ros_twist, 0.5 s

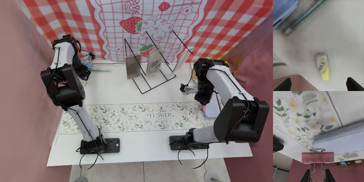R 189 -311 118, -29 -34 -90, 84 -54 -7, 23. L 390 354 80, -4 10 -99, -65 -76 -5, 82. Camera -30 55 799, 39 -3 -92, -4 -100 1

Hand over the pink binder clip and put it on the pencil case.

right_twist: {linear: {x: -0.019, y: -0.052, z: -0.012}, angular: {x: -0.30, y: 0.01, z: 0.60}}
right_gripper: {position: 0.017}
left_twist: {linear: {x: 0.000, y: 0.001, z: 0.002}, angular: {x: 0.00, y: -0.01, z: 0.01}}
left_gripper: {position: 0.083}
